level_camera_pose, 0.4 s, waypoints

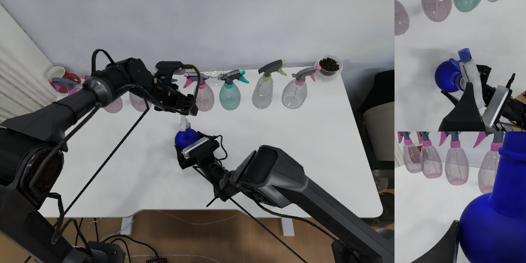R -103 768 370, -55 26 80, 83 6 55, 85. L -91 584 381, 41 90 17, 86 -32 -39, 61. Camera 850, -8 88 47, 100 10 0
R474692343445526580583506555085 L477646345541590517586468461061

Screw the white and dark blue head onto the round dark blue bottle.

R469702343444528578582501558046 L473649345519597512598482490062
